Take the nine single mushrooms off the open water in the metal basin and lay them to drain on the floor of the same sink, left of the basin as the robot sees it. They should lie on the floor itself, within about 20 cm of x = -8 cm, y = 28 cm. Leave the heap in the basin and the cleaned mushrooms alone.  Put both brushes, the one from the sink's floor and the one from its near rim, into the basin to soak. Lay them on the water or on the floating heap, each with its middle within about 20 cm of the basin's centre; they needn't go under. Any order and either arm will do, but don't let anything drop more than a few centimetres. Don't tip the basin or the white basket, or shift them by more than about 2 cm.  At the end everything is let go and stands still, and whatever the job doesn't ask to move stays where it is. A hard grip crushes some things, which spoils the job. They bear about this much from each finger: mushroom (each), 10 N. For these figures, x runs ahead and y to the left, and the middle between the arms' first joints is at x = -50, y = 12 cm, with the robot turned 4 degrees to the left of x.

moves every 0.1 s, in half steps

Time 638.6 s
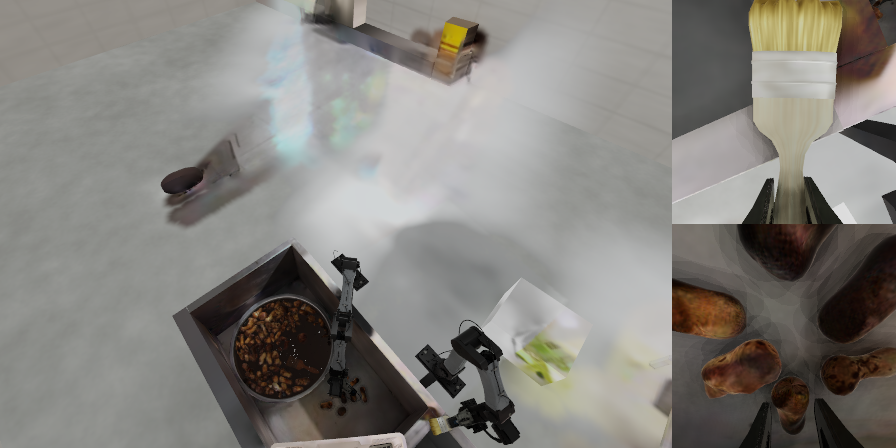C554 R508956326499600500438499422032 L626861276467594492473498596022

R507402468492500501500 L501498498500500500490
R514378488 L502500497500500500490
R522364507 L501500496500500500490
R516360542498504499500 L505482496497500498490
R503362560497506500500 L509464494495500496490
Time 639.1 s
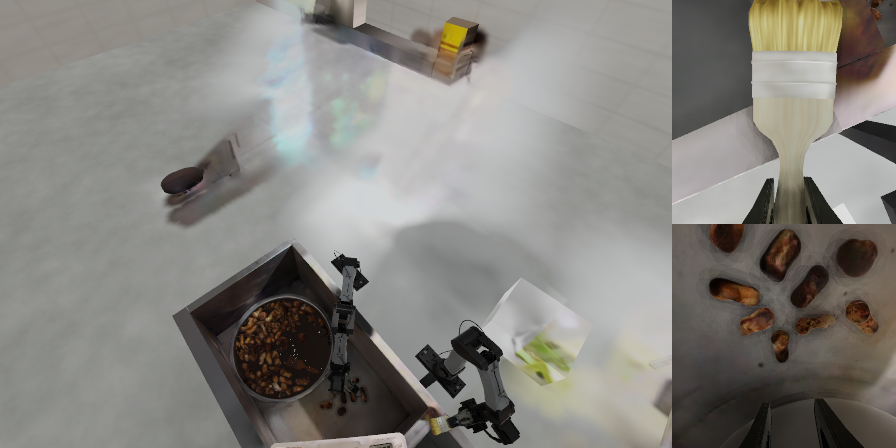C554 R509927326498600496438496422032 L625861277466594494473497596022

R478380591498526503500 L491440496494500495490
R459400607498542506500 L476422489488500493490
R436422624497566508500 L447436497489498494490
R420436632494584508500 L427456507494496498490
R418450628491596508500 L431474515500492500490
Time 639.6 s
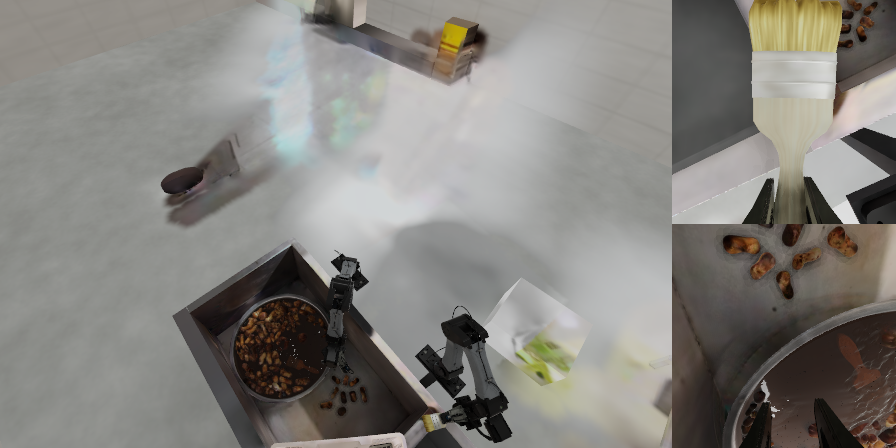C554 R500906347492599491417489446032 L616850277469594490478502598022

R423458622488600509500 L441492525508490503490
R427466613485602506500 L467500520508488503490
R427472613484602505500 L485500514506490502490
R427474610479602504500 L494498508503492502490
R429476610478602503500 L497498508
